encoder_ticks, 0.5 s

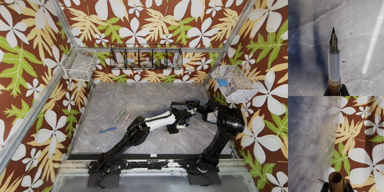R joints -18 114 45 44 -60 -111, 440 -298 94, 71 67 -23, 18 15 97, 16. L joints -63 142 126 -70 1 20, 229 -140 43, 5 -8 -100, -99 -12 -4, 10. Camera -119 67 884, 63 -1 -78, -1 -100 0
1838,3346,2560,2553,1369,786,16,1331,3666,3486,1256,2054,2277,10

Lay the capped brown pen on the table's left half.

1927,3281,2420,2729,1464,868,0,1393,3533,3326,1316,2146,2212,0
